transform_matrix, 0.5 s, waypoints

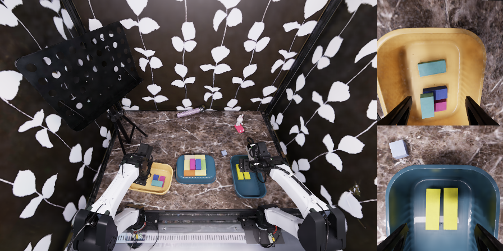R 248 -270 95, 36 3 -93, 0 -100 -3, 85. L 205 295 94, 18 14 -97, 97 -19 15, 75. Camera -101 71 899, 62 -2 -78, -1 -100 2
right matrix: 0.933 0.001 0.361 0.248 -0.009 -1.000 0.025 -0.270 0.361 -0.027 -0.932 0.095; gripper: 0.085
left matrix: 0.166 0.969 0.184 0.205 0.970 -0.194 0.145 0.295 0.176 0.154 -0.972 0.094; gripper: 0.075

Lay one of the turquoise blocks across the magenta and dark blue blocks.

right matrix: 0.933 0.001 0.361 0.248 -0.009 -1.000 0.025 -0.270 0.360 -0.026 -0.932 0.094
left matrix: 0.050 0.978 0.204 0.205 0.974 -0.093 0.205 0.311 0.219 0.188 -0.957 0.093; gripper: 0.076
